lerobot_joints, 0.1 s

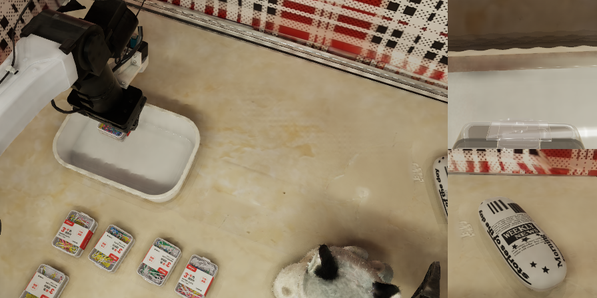R joints 3 90 15 63 4 -2, 378 -303 110, 98 -4 -22, -3 -100 5, 90. L joints -2 126 113 -72 -1 2, 449 296 96, 9 1 -100, -6 -100 -1, 49. Camera 169 -13 787, 38 16 -91, 36 -93 -1
{"right_j1.pos": 2.5, "right_j2.pos": 89.9, "right_j3.pos": 15.2, "right_j4.pos": 62.7, "right_j5.pos": 4.3, "right_j6.pos": -1.5, "right_grip.pos": 100, "left_j1.pos": -1.9, "left_j2.pos": 125.8, "left_j3.pos": 112.9, "left_j4.pos": -71.6, "left_j5.pos": -1.2, "left_j6.pos": 1.8, "left_grip.pos": 54}

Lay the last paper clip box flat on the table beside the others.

{"right_j1.pos": 2.5, "right_j2.pos": 89.9, "right_j3.pos": 15.2, "right_j4.pos": 62.7, "right_j5.pos": 4.3, "right_j6.pos": -1.5, "right_grip.pos": 100, "left_j1.pos": -3.7, "left_j2.pos": 113.2, "left_j3.pos": 101.4, "left_j4.pos": -71.5, "left_j5.pos": -1.4, "left_j6.pos": 0.4, "left_grip.pos": 30}
